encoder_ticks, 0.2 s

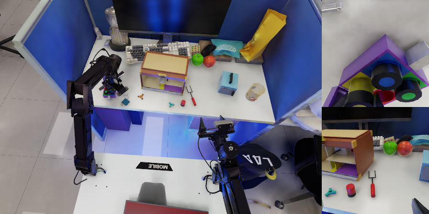R joints 10 1 0 0 -5 4, 242 -253 164, 97 23 -5, 23 -97 -6, 88. L joints -9 128 108 -61 -13 123, 473 286 49, 17 20 -97, -77 64 0, 27. Camera -118 -21 908, 48 1 -88, 6 -100 2
2158,2058,2050,2049,1996,2089,88,1946,3508,3281,1351,1905,3442,27

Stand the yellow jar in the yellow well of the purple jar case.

2158,2058,2050,2049,1996,2089,88,1947,3511,3264,1371,1907,3441,15
